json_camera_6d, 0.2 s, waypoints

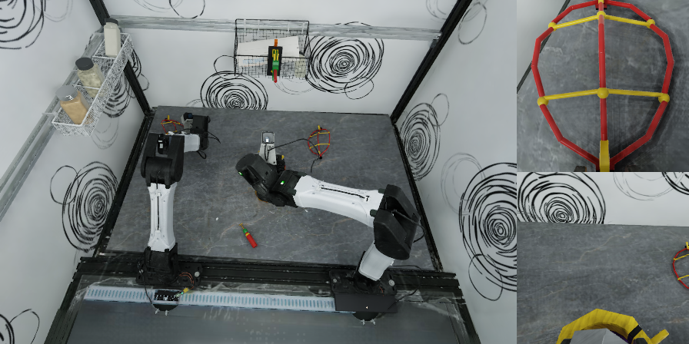R 28 -55 856, 1 -56 83, 100 2 0, 36. L -328 -133 1160, -64 -12 76, 76 -8 64, 24. Camera 930, 1 -55 -84
{"right": {"position": [0.028, -0.055, 0.856], "rotation": [0.010, -0.831, -0.557, 1.000, 0.015, -0.005], "gripper": 0.036}, "left": {"position": [-0.328, -0.133, 1.160], "rotation": [0.017, -0.989, -0.144, 0.765, -0.080, 0.639], "gripper": 0.024}}

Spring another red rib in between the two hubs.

{"right": {"position": [0.013, -0.059, 0.851], "rotation": [-0.030, -0.817, -0.575, 0.990, -0.104, 0.096], "gripper": 0.000}, "left": {"position": [-0.333, -0.141, 1.164], "rotation": [0.007, -0.987, -0.161, 0.768, -0.098, 0.632], "gripper": 0.024}}
